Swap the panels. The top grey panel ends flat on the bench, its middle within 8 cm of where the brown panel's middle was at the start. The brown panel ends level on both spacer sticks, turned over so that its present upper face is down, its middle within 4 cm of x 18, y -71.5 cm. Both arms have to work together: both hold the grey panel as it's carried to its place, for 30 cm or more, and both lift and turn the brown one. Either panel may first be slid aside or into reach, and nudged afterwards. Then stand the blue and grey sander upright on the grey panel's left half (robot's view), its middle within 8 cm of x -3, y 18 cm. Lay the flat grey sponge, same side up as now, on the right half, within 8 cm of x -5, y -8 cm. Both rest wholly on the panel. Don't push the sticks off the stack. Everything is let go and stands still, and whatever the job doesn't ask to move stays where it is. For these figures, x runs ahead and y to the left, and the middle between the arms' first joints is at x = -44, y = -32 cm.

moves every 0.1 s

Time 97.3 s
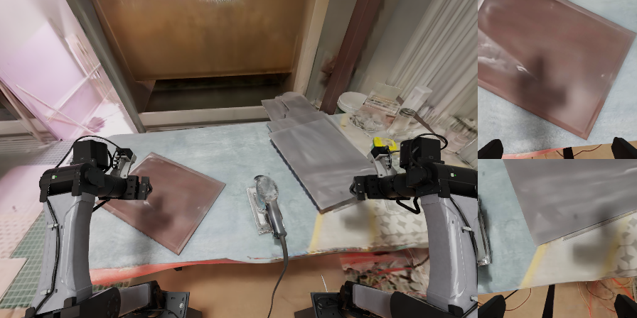C549 R596631334501588548600499499092 L412631337501588547600499499092

L490508508502501499500
L479515515503501499500
L479516517504502498500
L478515524506504498500
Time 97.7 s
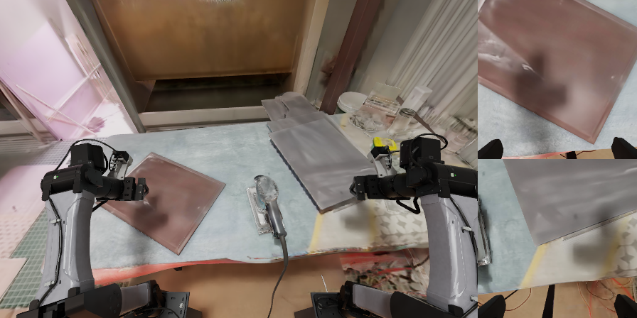C549 R596631334501588548600499499092 L406636339501588547600499501092

L478514528508506497500
L481512525508505498500
L479513527509505497500
L478514528510506497500
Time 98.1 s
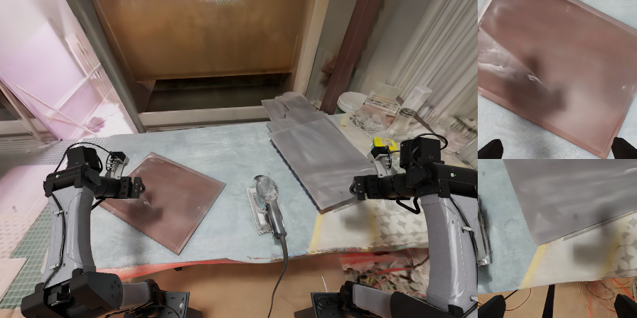C549 R596631334501588548600499499092 L399642345503587550600496500092

L480511526509506497500
L478514527508506497500
L478514528509507497500
L481511524509506497500
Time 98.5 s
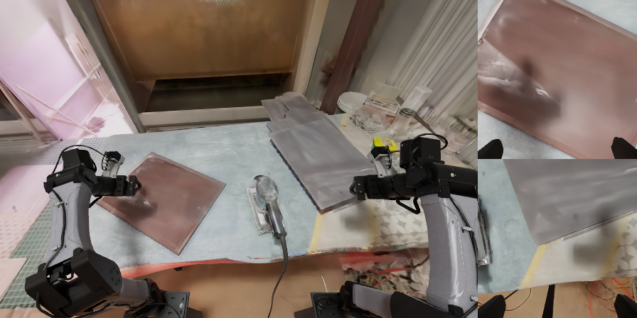C549 R596631334501588548600499499092 L391648352506584554600494498092

L479514525508506497500
L478514527509506497500
L481512524508505497500
L478513525509505497500
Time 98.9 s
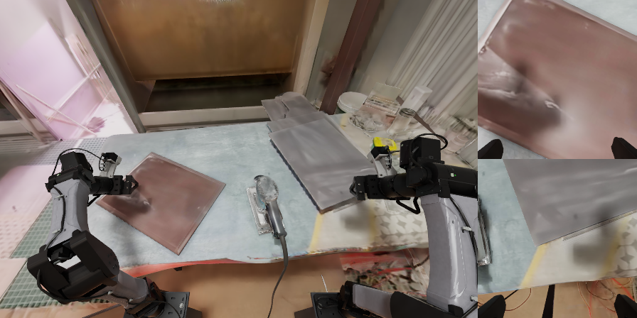C549 R596631334501588548600499499092 L384654358509582556600491496092

L476512526510506496500
L479510524509505497500
L477511526509505497500
L475506529511506497500
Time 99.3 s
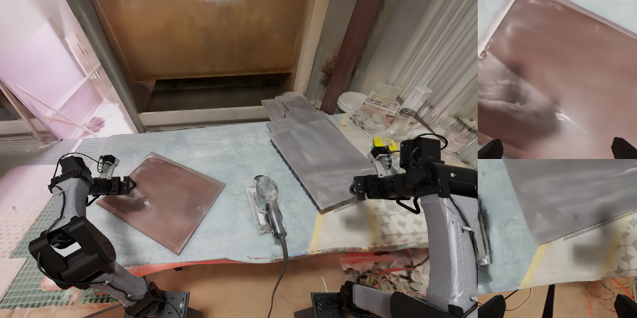C549 R596631334501588548600499499092 L377663363514580558599487494092

L477501527511505498500
L474503527511505498500
L474504528511506497500
L477501526510506498500
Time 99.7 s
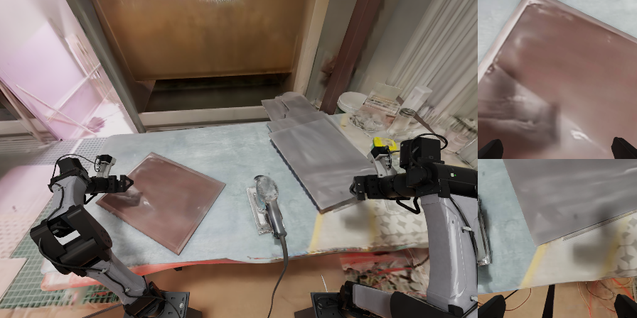C549 R596631334501588548600499499092 L369668370517577561598484492092

L475505526510505497500
L475507526510505496500
L478504525510505497500
L476507525509505496500
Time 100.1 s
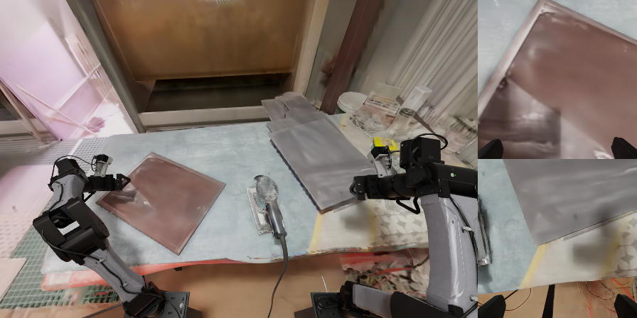C549 R596631334501588548600499499092 L361674377521574564598482490092

L475508525509505496500
L478505523509505496500
L479509520508505495500
L480509518507505495500
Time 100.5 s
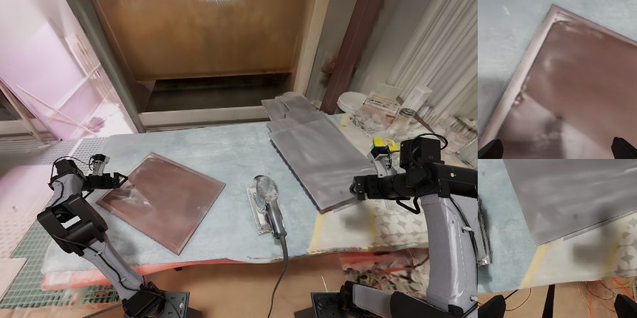C549 R596631334501588548600499499092 L353678384523570567597481487092

L480507519507505495500
L489506510505505494500
L495506506503504493500
L497505504503504492500
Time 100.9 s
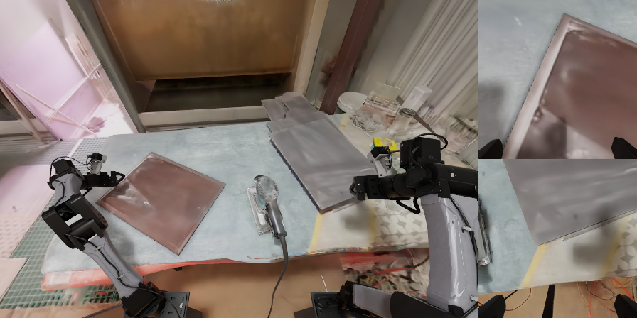C549 R596631334501588548600499499092 L348681389525567570597480484092

L496505506503504493500
L497507504502504493500
L499507501501504493500
L500506501501503493500
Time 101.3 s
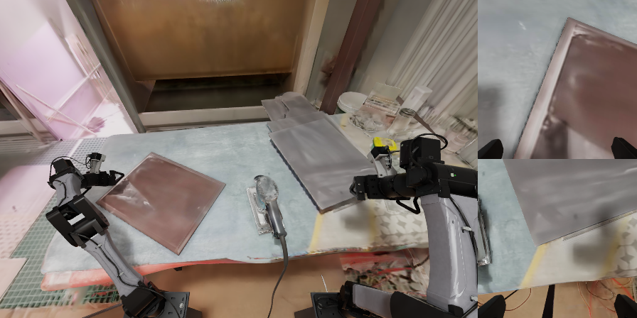C549 R596631334501588548600499499092 L345683392527566571596480483092

L500505500502503493500
L499505500502503493500
L499505500502503493500
L501504499501503494500
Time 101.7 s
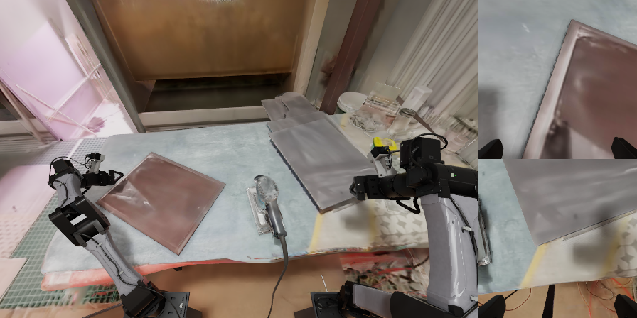C549 R596631334501588548600499499092 L343684393528565571596479482092

L505503497501503493500
L506502496501503494500
L506501496501503494500
L505501497501502495500
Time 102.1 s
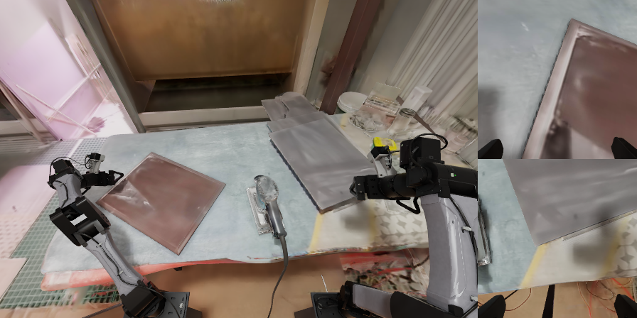C549 R596631334501588548600499499092 L343684393528564571596478482092

L505501497501502495500
L505501497501502495500
L505501497501502495500
L505501497501502495500
L505501497501502495500
L505501497501502495500
L504501497501502495500
L503502497500501496500
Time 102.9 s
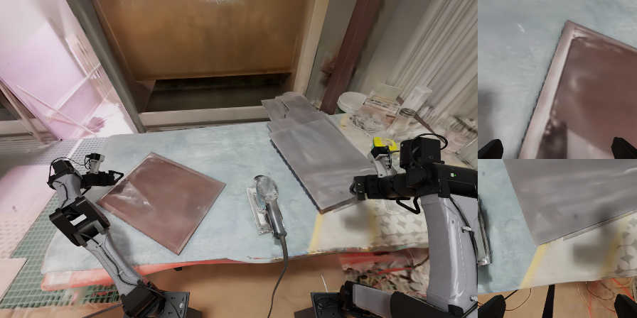C549 R596631334501588548600499499092 L344684393531563571595475480092

L501503498
hold
hold
hold
L500509500
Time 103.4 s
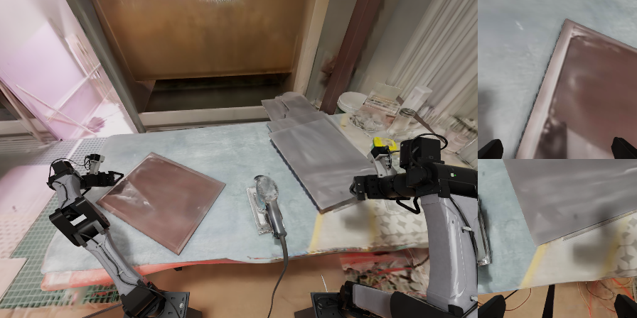C549 R596631334501588548600499499092 L344685392532563571595474480092

L500518500
L500525500
L500531501
L498530503
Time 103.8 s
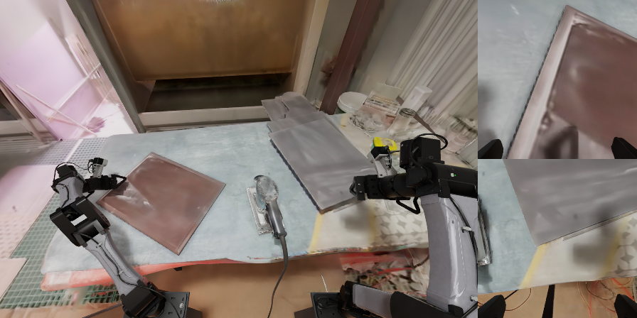C549 R596631334501588548600499499092 L345691391534564569594471481092

L496529504503500503500
L500527501501500502500
L505526498500500502500
L510520495499500501500
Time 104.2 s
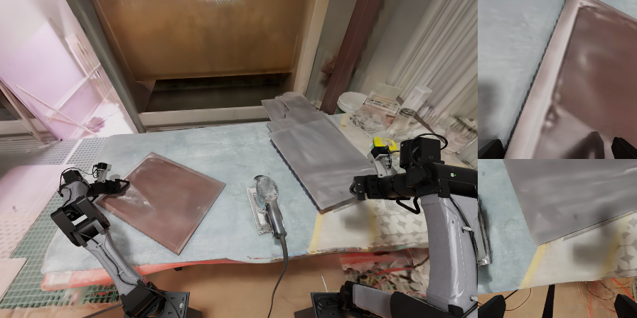C549 R596631334501588548600499499092 L345699391534563570594472480092

L516515493498500500500
L522516491494500496500
L527517489492500491500
L533518487489501487500
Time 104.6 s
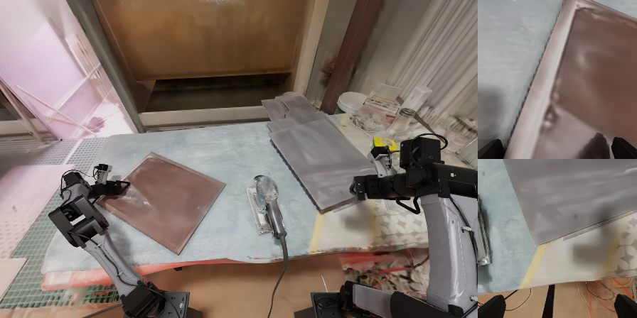C549 R596631334501588548600499499092 L346699391532561573595476478092

L540520486487502484500
L539520486487502484500
L539519486487502484500
L539519485487501484500
L539519486487502484500
L539519486487502484500
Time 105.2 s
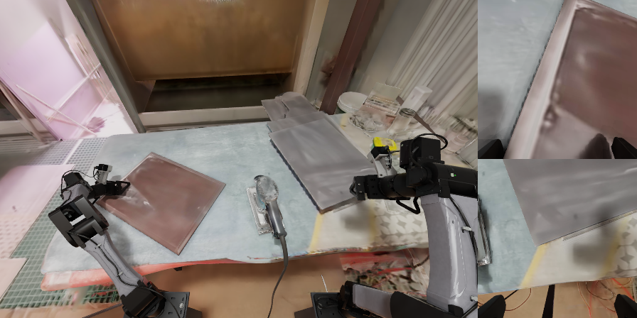C549 R596631334501588548600499499092 L346699391532560573595477478092

L539519486487501484500
L539519486487501484500
L539519486487502483500
L546519480486501483500
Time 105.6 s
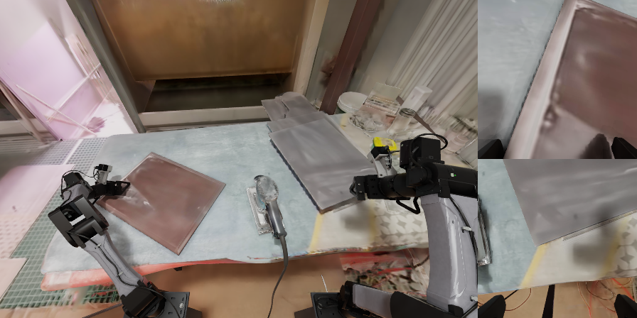C549 R596631334501588548600499499092 L346699391532560573595477477092

L553520475486500483500
L562520468486498483500
L567520465485497482500
L569520466485497482500
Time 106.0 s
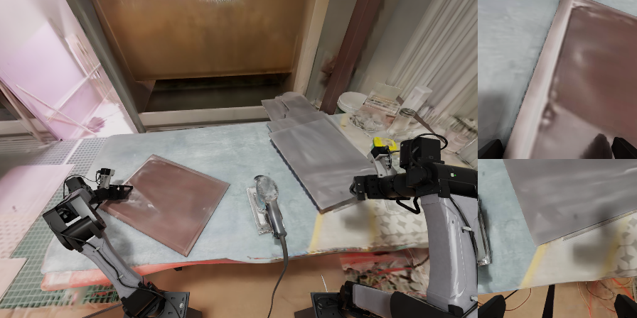C549 R596631334501588548600499499092 L352699384530560574595478479093

L569520468486497482500
L567520471486497483500
L566520472487497483500
L557520478487498483500
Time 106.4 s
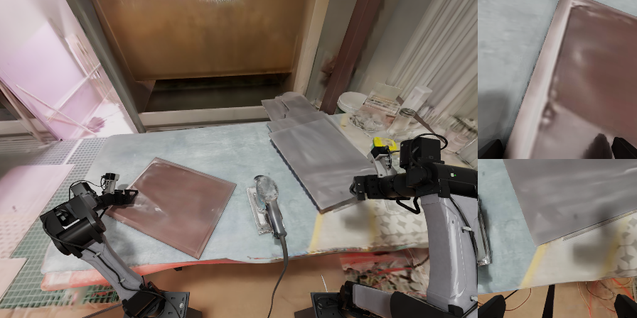C549 R596631334501588548600499499092 L361699378528560575596477483093

L549520483487499483500
L533517489488498487500
L522514492490497492500
L511507497493496495500
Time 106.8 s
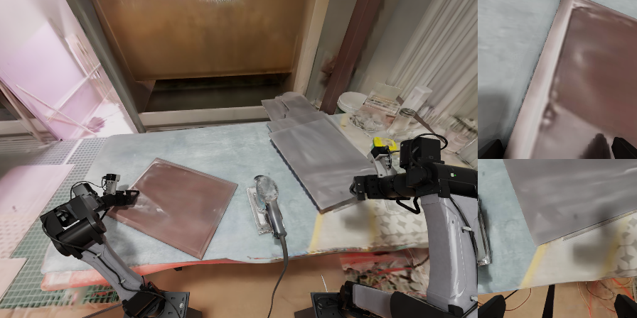C549 R596631334501588548600499499092 L362699377528560575596476484093

L500500501495496499500
L494491504496496499500
L488482507496497500500
L487470499497497500500
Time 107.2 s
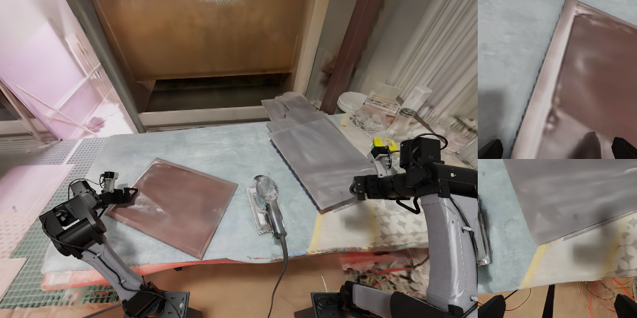C549 R596631334501588548600499499092 L360695379528561575596474486093

L490463487497498500500
L494459475497498499500
L492446470
L493446481502500504500
